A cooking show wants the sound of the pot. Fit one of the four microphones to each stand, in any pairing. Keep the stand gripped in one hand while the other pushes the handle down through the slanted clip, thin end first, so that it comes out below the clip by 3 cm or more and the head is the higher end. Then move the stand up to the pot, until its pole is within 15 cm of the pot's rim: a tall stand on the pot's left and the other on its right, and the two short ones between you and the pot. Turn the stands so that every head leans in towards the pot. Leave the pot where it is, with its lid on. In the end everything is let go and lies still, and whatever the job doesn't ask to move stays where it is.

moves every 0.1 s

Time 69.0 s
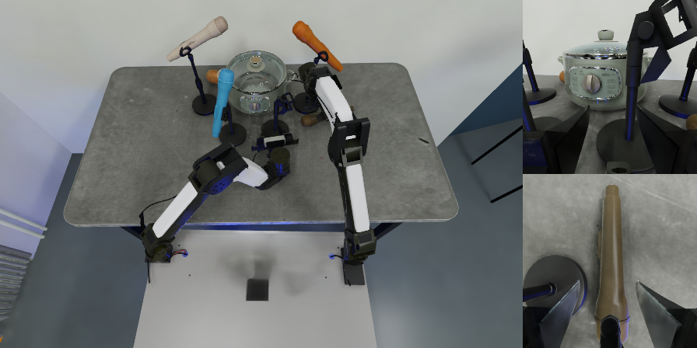C562 R556713431534589529532518407064 L504704407481501598598500519051

L511504502499504502500
L510504502499504502500
L509505502500504501500
L509504502500503501500
L509504502500503501500
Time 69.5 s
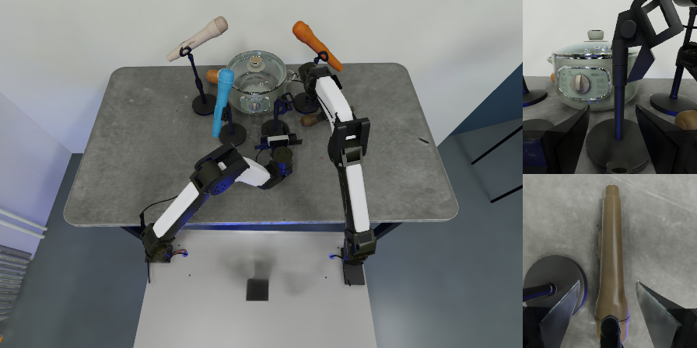C562 R556713431534589529532518407064 L508704408486501599599501514051

L506504501
L503505500
L501504500
L501504500
L501504500
L501503500
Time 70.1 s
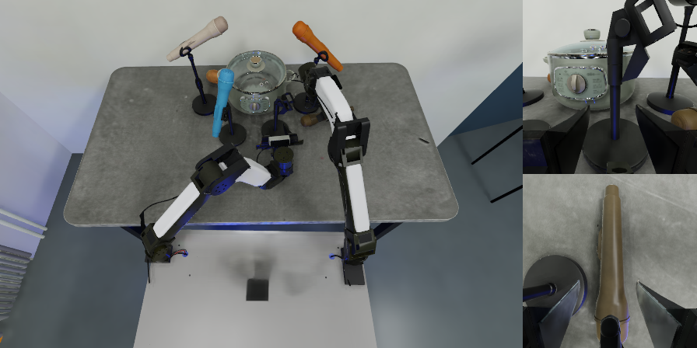C562 R556713431534589529532518407064 L509705408487501599599501513051

L500502500
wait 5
R499511501500499500494 L502499512500499499500
R498523501500499500494 L503498523500499498500
R498528502500499500495 L500499528499499499492
R498526503 L497500528499499499492
